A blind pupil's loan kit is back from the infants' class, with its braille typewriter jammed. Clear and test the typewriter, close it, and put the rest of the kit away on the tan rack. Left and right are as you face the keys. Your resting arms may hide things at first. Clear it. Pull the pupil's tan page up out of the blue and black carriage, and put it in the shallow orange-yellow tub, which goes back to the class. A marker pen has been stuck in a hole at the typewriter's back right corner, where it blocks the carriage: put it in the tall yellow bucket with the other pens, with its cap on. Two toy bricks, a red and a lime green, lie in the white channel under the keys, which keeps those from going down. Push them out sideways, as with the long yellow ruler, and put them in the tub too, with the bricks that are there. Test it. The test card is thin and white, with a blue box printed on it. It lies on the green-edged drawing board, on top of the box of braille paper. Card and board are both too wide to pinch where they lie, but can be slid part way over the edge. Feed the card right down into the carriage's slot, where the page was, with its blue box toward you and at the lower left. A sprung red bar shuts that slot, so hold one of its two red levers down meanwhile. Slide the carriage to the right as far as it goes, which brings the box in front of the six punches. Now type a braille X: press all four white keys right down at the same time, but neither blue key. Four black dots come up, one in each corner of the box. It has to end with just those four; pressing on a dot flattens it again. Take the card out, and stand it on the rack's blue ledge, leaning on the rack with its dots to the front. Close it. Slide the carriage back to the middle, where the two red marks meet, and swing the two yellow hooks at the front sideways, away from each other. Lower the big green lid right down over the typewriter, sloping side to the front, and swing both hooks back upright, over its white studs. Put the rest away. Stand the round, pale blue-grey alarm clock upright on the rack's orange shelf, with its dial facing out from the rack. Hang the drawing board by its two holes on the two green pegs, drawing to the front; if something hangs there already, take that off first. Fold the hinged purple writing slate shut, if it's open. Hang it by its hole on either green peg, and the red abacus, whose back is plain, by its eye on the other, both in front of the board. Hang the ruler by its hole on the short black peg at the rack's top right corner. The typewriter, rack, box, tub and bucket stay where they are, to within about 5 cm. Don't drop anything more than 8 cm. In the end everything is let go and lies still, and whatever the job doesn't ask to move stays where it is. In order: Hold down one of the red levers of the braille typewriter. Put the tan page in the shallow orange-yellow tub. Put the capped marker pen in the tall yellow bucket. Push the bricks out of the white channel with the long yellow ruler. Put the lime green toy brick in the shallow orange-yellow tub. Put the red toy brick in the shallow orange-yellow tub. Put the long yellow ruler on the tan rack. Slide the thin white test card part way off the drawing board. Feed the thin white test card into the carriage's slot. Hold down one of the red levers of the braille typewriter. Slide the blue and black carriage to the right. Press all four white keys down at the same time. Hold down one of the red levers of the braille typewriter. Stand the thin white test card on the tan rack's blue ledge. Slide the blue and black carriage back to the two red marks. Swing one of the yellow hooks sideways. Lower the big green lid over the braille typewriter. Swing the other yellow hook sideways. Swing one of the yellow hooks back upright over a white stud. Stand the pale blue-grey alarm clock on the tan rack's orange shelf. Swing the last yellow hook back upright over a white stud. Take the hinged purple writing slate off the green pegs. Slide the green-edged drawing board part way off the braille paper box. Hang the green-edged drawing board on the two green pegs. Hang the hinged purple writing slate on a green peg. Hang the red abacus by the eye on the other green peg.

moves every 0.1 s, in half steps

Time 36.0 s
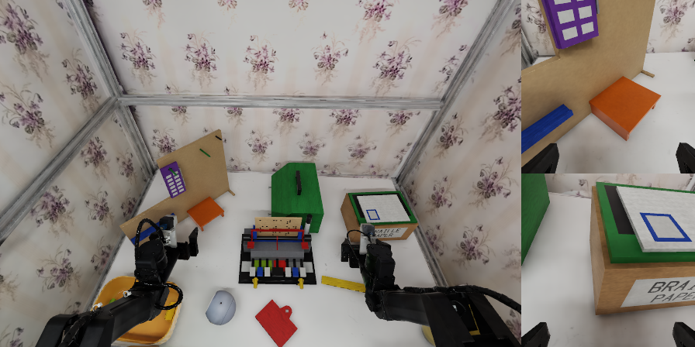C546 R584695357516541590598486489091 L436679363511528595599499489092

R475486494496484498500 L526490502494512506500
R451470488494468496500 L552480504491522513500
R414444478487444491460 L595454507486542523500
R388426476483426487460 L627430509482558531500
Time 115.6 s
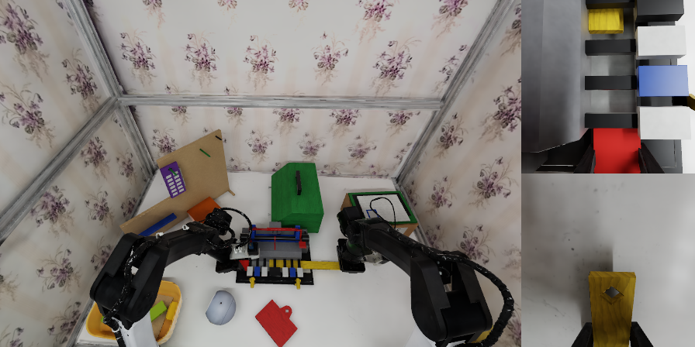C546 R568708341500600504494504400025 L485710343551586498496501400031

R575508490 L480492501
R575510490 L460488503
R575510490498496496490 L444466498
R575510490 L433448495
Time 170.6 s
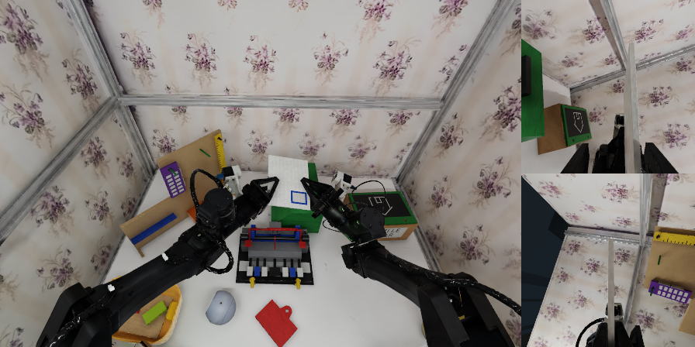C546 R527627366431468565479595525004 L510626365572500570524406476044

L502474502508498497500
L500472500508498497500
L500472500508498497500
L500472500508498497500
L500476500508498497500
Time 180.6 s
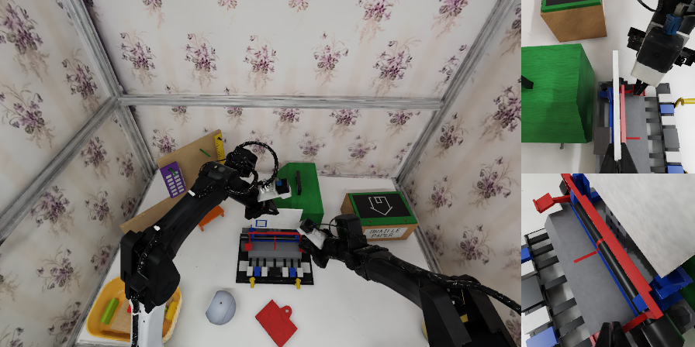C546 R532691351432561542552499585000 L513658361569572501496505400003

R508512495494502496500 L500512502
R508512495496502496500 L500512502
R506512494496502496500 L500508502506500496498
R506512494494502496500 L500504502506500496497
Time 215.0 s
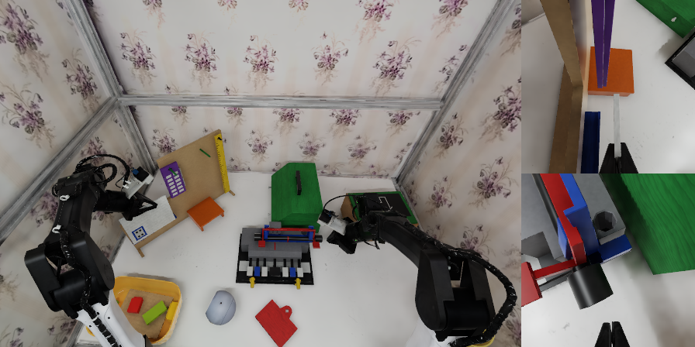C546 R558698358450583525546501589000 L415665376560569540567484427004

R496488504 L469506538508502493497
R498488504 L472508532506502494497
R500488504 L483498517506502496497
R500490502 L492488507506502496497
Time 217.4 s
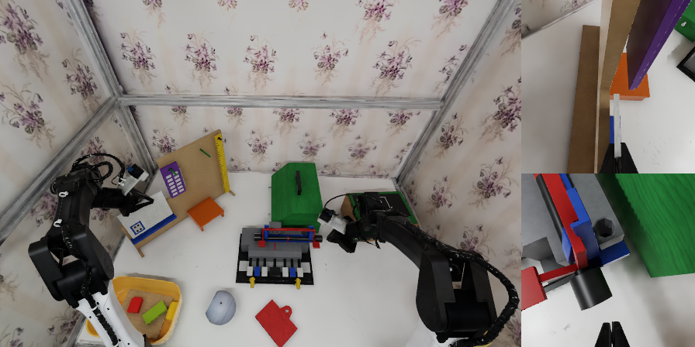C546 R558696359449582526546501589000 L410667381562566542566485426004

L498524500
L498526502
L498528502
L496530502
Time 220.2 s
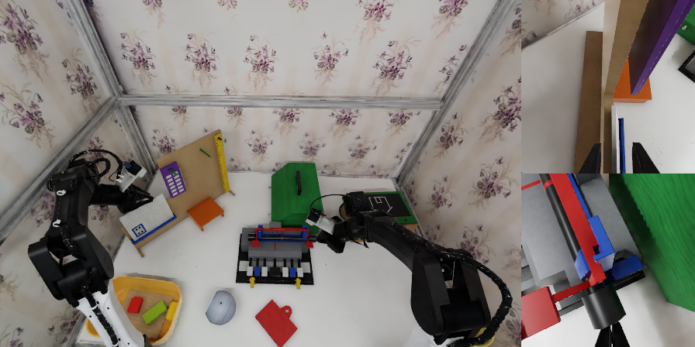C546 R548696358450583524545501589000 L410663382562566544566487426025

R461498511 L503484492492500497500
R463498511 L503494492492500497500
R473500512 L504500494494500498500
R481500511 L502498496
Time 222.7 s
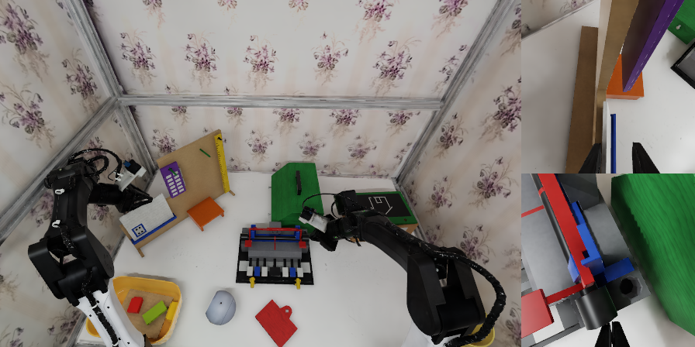C546 R544695360449582526546501589007 L411662379561568540567482428017

R537404491492524499540 L586432391469486510475
R525366510489546493533 L611434375459482519491
R518344529487566487509 L618458367448476526500
R515364561491584483505 L617504371437468537500
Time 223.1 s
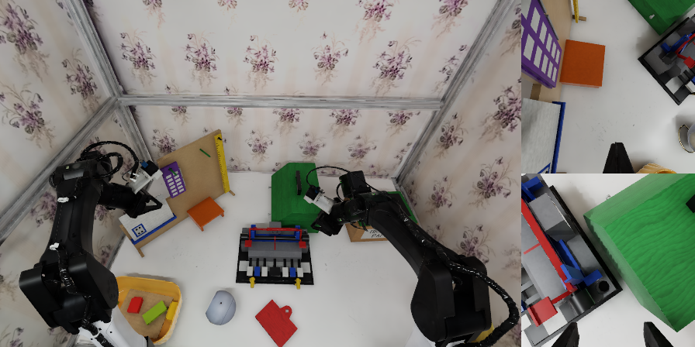C546 R545674367455582535562500578047 L429652362552580530572478434000

R512398575493594480500 L611536379429460547500
R513450591499600486500 L609560396438454555500
R518486603507602491500 L603566408452448560500
R514512605524598502500 L601566424472446554500
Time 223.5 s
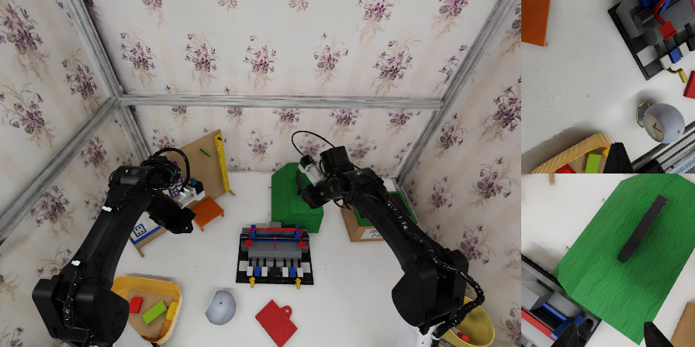C546 R539663381476582552588496548047 L453660345527596505582480447000

R505506616545592511500 L598558445491444547500
R495506619557582518500 L601556462506444532500
R491516617560576522500 L610554472515446519500
R497514596552562520500 L617552477521450508500
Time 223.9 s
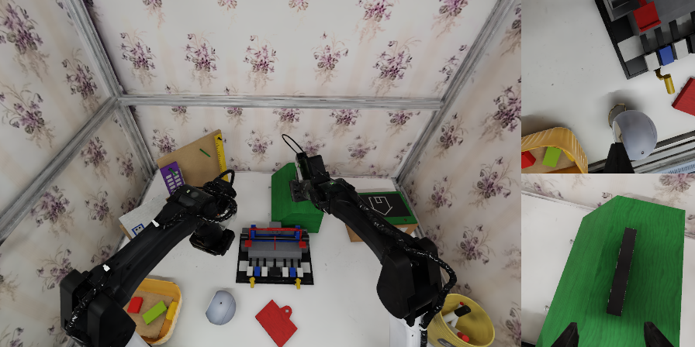C546 R533669395491570571599496516047 L473671334509600504591494459000

R506504578543552517500 L625552481522452500500
R518482553535538511500 L629558484524454498500
R525468536529528508500 L631568484524454498500
R526470522520520503500 L633572484530454498500
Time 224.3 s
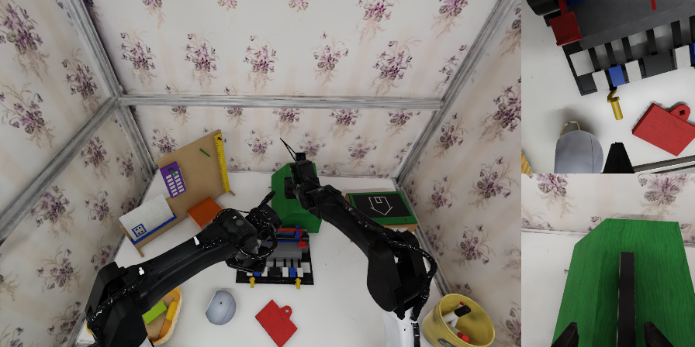C546 R532671402497561580600501503047 L496680328506599513596498471000

R525480512514516499500 L633568484534454495500
R525486508510514497500 L626564489540454495500
R523488508510514497500 L618556495544454493500
R521488506508510497500 L587552514539462491500
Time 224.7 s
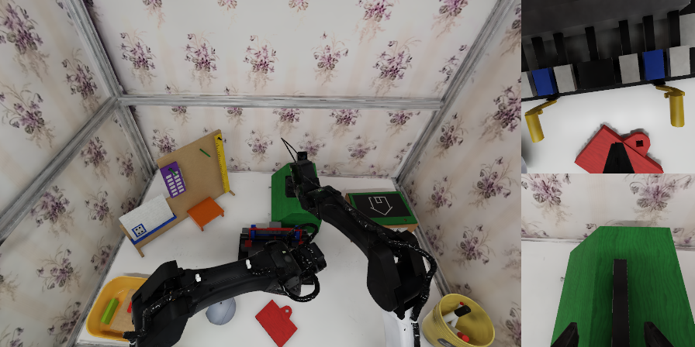C546 R533670403501558581600501499047 L516694321502596526599503483000

R514490503506508500500 L556554526533468490500
R510490501 L523546534523476492500
R508490501 L505544536518482495500
R504488500 L496530524514488499500
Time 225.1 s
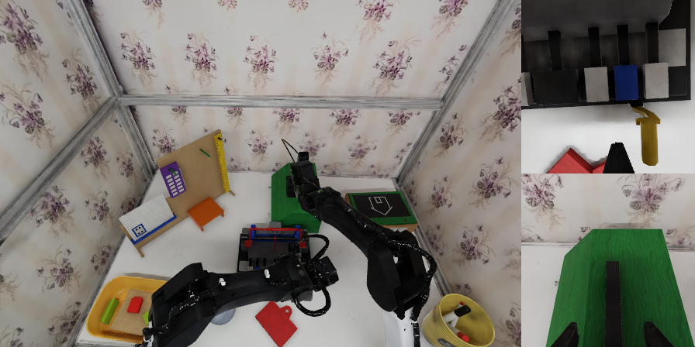C546 R534670404503557582600501496047 L522701323503594534600500491000

R502490500 L491516519512490501500
R500490498 L489506517510490501500
R500490498 L487504515508492501500
R498490498 L485506513508492503500
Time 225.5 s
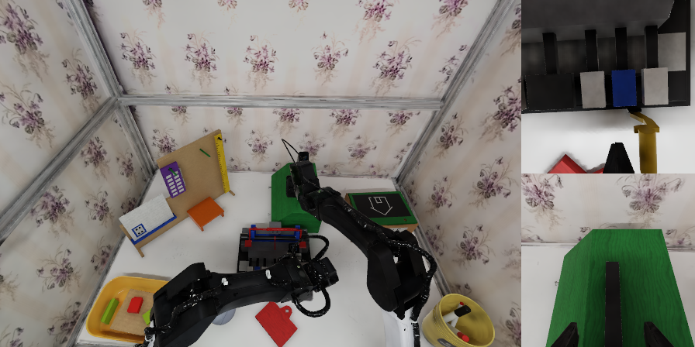C546 R534670404503557582600501496047 L523702324504594535600499492000

R498490498 L485506513508492503500
R498490498 L485506511506492504500
R500492498 L488504507504496502500
R500492498 L494502504
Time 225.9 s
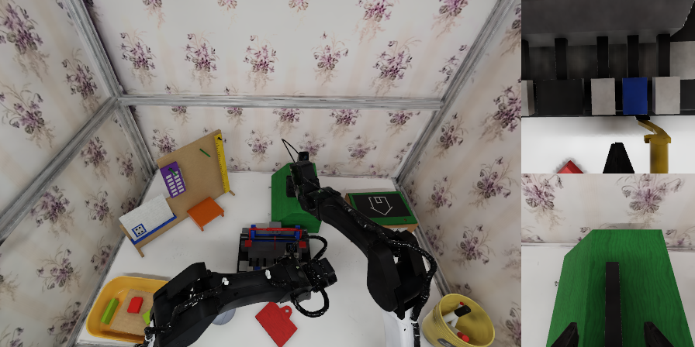C546 R534670404503556582600501496047 L521703325502593538600500495000

R500492498
R498496498 L502496500
L502496500
L502496498
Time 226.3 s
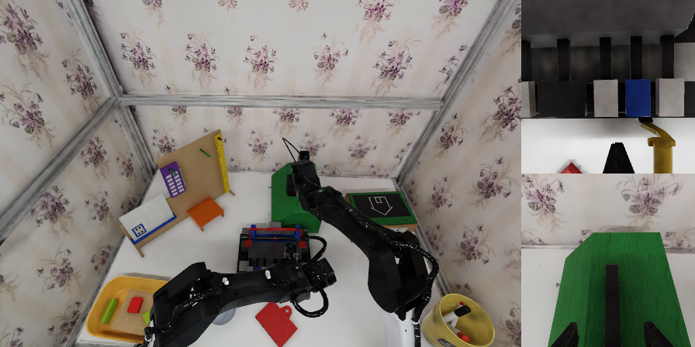C546 R534669403503556583600501496047 L521703326501592538600501495000

L502496498
L500496498
hold
L502496498
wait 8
R503514510 L516496501
R503526520 L532494502
R502538530 L548496500
R503548540 L552510500
R503552544 L542526493496500506500
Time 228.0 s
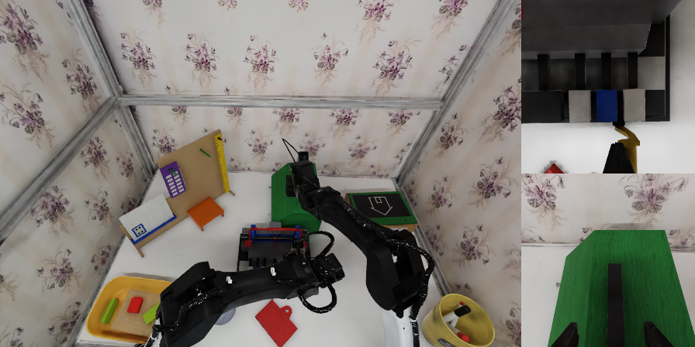C546 R534672405502557582600502496047 L528700327504592539600497495000

R505546542 L535530489497500508500
R503528534 L525522490498498506500
R500512528 L516518493
R498504524506500498500 L508516495
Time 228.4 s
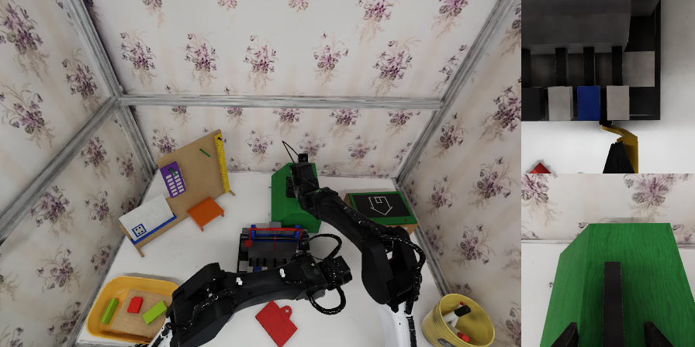C546 R535676407502558581600502496047 L531701327503592538600499495000

R500506522 L506516498
R500510522 L506516498
R501514520 L506516498
R503516516 L506516498
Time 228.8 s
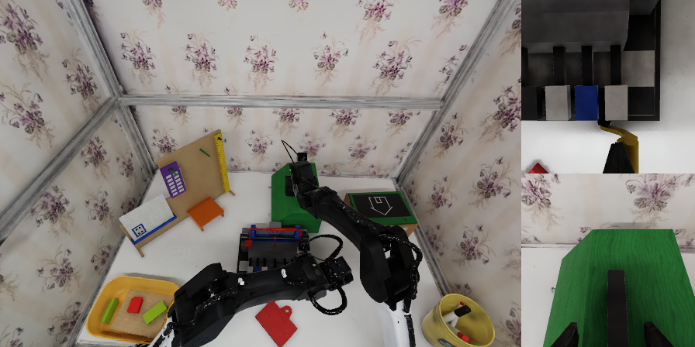C546 R534676409502557582600501496047 L531702326502592539600499496000

R505510510 L502512498
R504500506 L498510500
R504492504 L496508500
R502492502 L496508500
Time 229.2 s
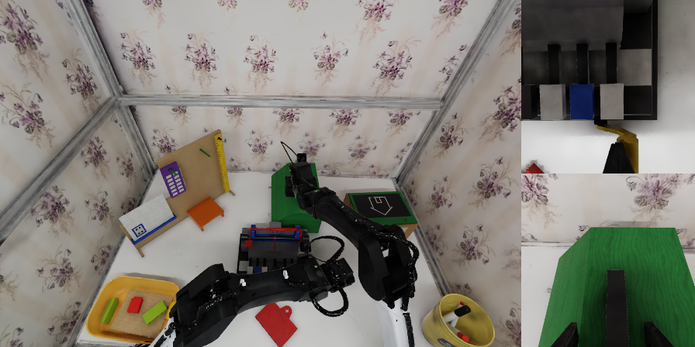C546 R534677410502557582600501497047 L532702326502592539600500496000

R502496502 L496508500
L496506500
L496506500
L496508500
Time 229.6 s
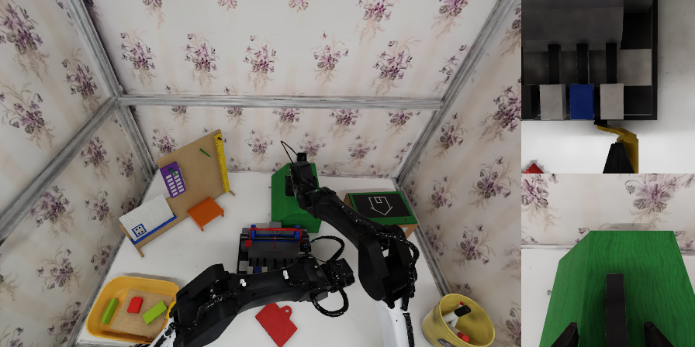C546 R534676410503556583600501496047 L532702326502592539600500496000

L498506498
L498506498
L498506498
L498506498
L498506498
R500500500500500500460 L468506498
R500498500500500502460 L438506499
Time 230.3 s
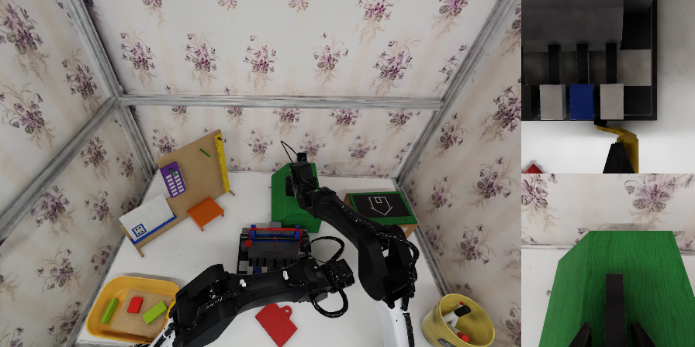C546 R535676410503556583600500496021 L531702326503592540600499496000

R500498500500500500472 L396506502
R498498500500498502486 L366500506
R498498500500498500486 L381462517501502490500
R498498500500498502486 L405436521506506477500
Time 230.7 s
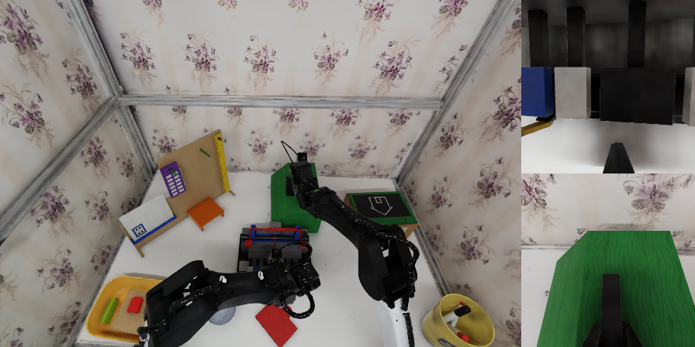C546 R535676410503556583600500496014 L505709325491593535599510498000

L433438519508508475500
L447456514507508481500
L465468511505508484500
L471476508503508486500
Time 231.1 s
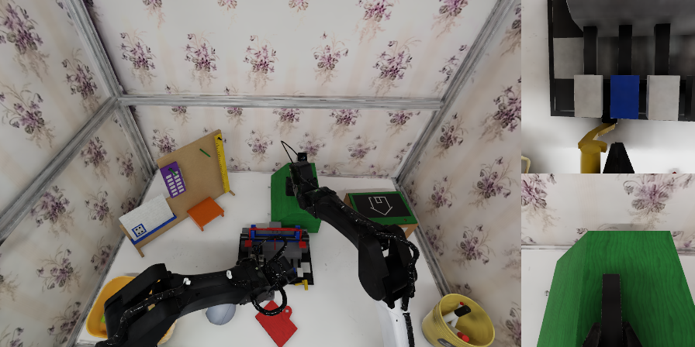C546 R535676410503556583600500496014 L494706326495593537600506498000

L471474508503506488500
L473474510505506488500
L487472509505506488500
L497470508505506490500
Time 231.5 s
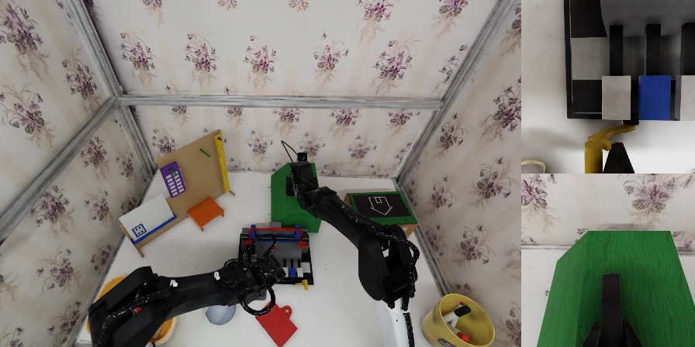C546 R535676410503556583600500496014 L490707326498593537600503496000

L499472508503504492500
L496474506504502494500
L496474506504502494500
L496474506504502494500
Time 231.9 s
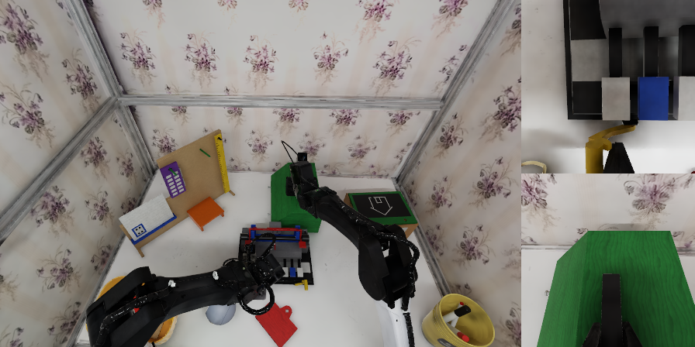C546 R535676410503556583600500496014 L490706327499593537600502496000

L496478504504502494500
L498486502
L500494502
hold
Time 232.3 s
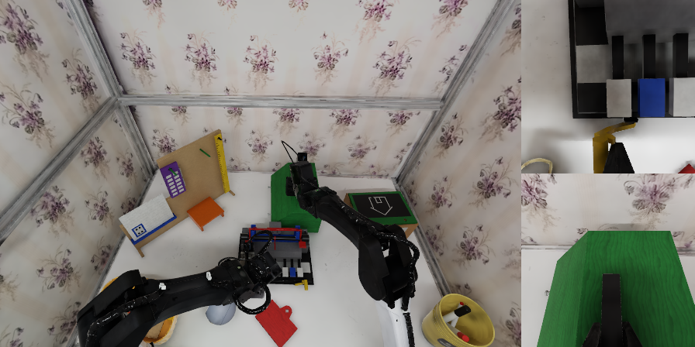C546 R535676410503556583600500496014 L489703327502593538600500495000

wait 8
R498474502 L504478498
R498450506 L508458493
R497420510 L509434485502500500500
R495396516 L513418481504500500500
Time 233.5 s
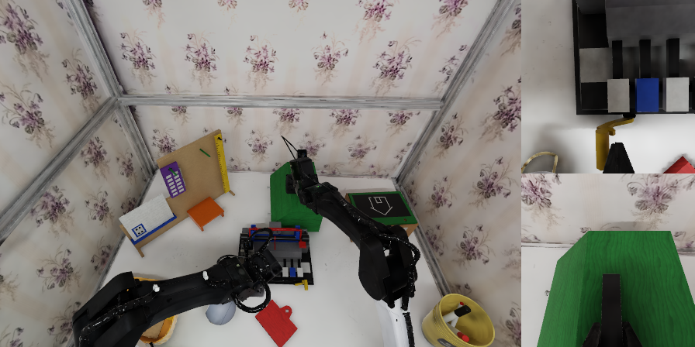C546 R534672410501558581600501498014 L490698327502592538600500495000

R495378518512500501490 L507432455526508498500
R497378514514498499490 L499452430546516499500
R496376506518492499490 L488478419556520498500
R494364502524484498490 L489486435560516494500
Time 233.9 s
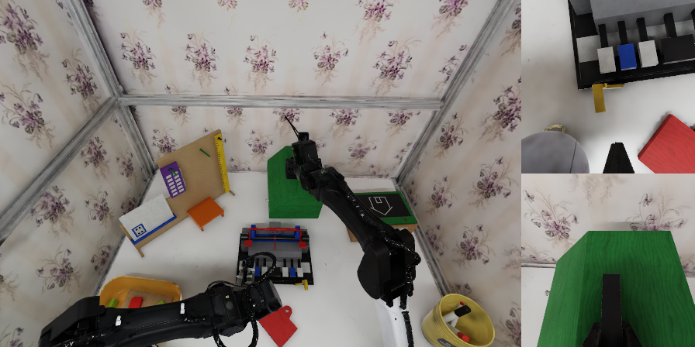C546 R532656412498554584600504500014 L489693316508585551598501483000

R491350493530476498490 L500484468553508488500
R493330482534472497490 L505480486543502487500
R491304461536464495490 L510476501529496486500
R490270443542458497490 L510478505519496489500
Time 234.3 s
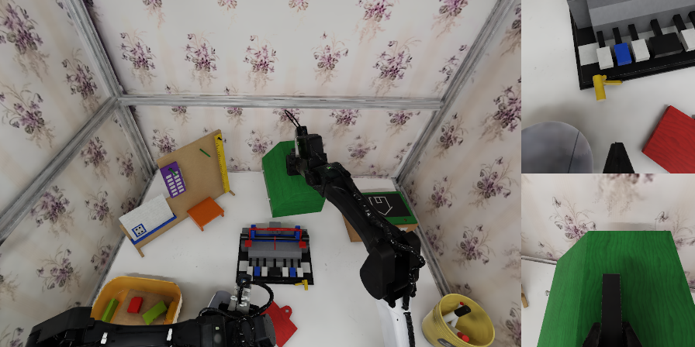C546 R530648411485552584599501516014 L488692311514572568597503477000

R487268413538448493490 L508484505511496491500
R484284391531442490490 L508490501508498495500
R483334375519436485490 L506492500506498498500
R480382367506432479490 L506494498506498498500
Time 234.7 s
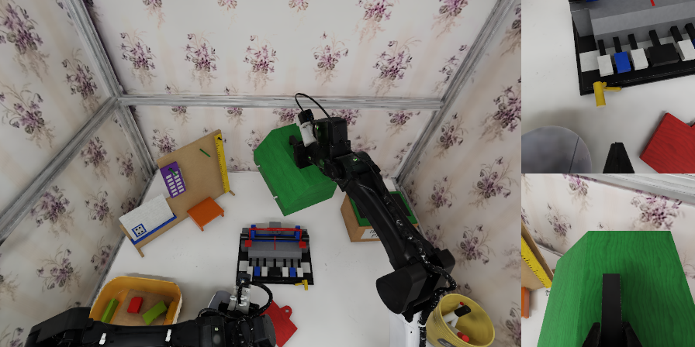C546 R528625398464547581591496542014 L488691311515570570598501478000

R478432361498430478490 L506494500
R478464359492430477490 L504498500
R477484355491428481490
R479488353491426483490
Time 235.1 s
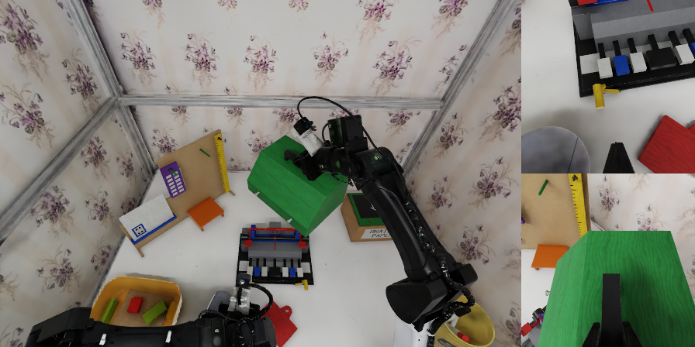C546 R525624382448557563575494566014 L489690311515568571598501479000

R479490357493424490490
R481496359496422494490
R480500367498420502490
R478510371498418506490
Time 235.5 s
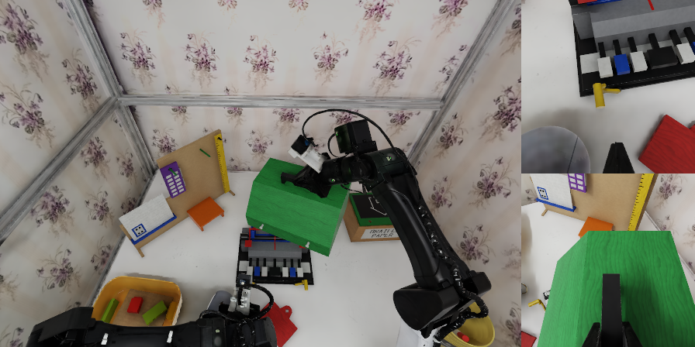C546 R524627365434564539548497588014 L489690311515568571598501479000

R477516385499418514490
R476520393500420522490
R459512429502436522490
R439508458501454520490
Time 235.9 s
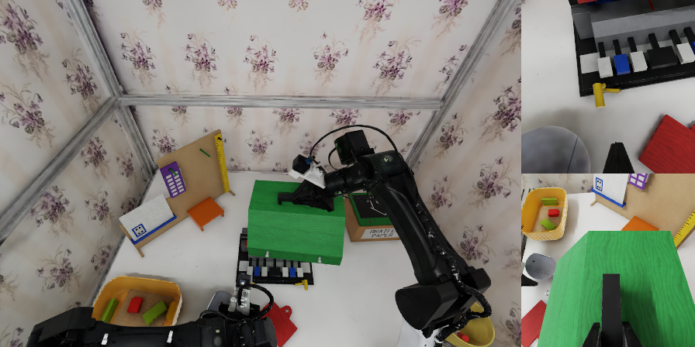C546 R521633354422561512515500599014 L489690311515568571598501479000

R427506485501470518490
R424512504499478514490
R438516507499484512490
R456516507499490512490
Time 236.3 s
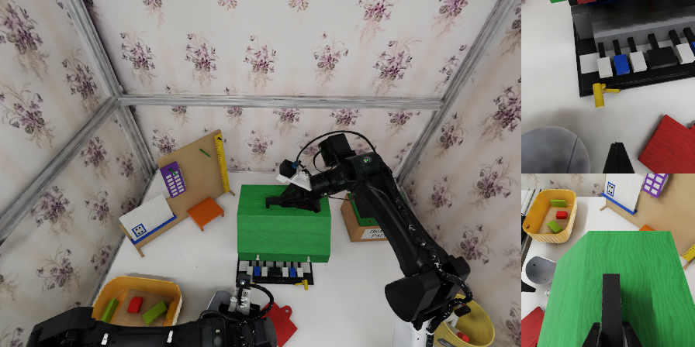C546 R513638355420560506508500600014 L489690311515568571598501479000

R474504500499492510490
R479498492497492510490
R481488485497492510490
R483490483497492508490
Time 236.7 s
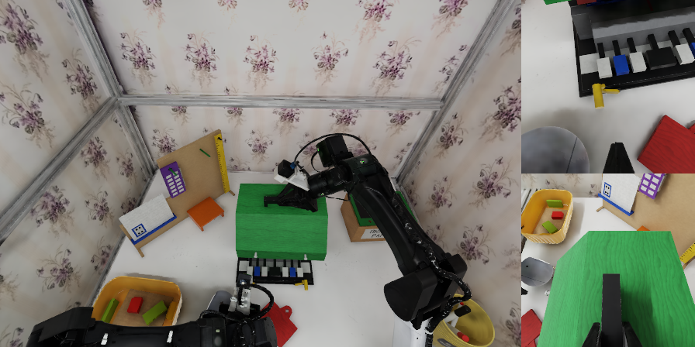C546 R512639357419559507508498600014 L489690311515568571598501479000

R483490481495492508490
R485492481495492508490
R485492481495492508490
R489494485494494506490
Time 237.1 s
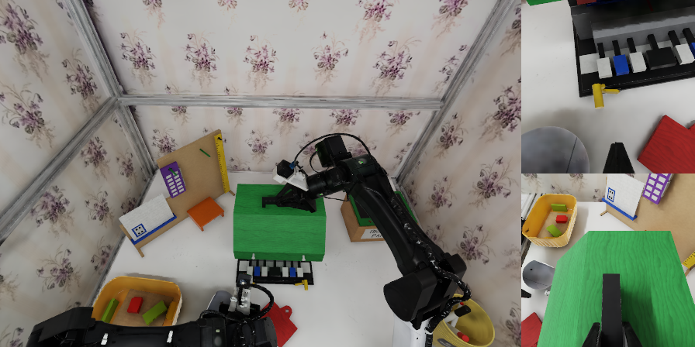C546 R511639356418557505505500600014 L489690311515568571598501479000

R493496490
R498498496
hold
hold
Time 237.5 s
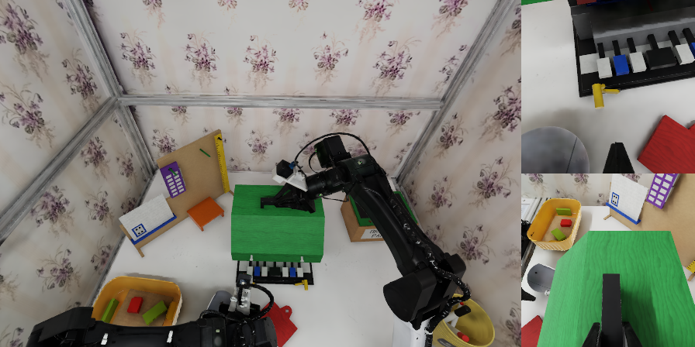C546 R510638355417555503504501600014 L489690311515568571598501479000

hold
R500520498
R500538496
R498552496
R498540494508500499490
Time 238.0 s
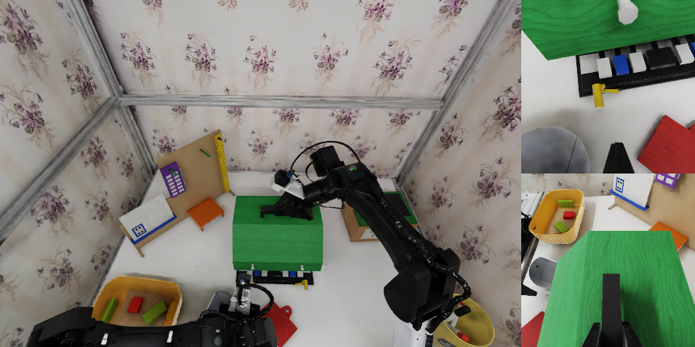C546 R510650354418557499504508600014 L489690311515568571598501479000

R498516498516500503490
R498502498518500505490
R500502500518500503490
R500506502516500503490
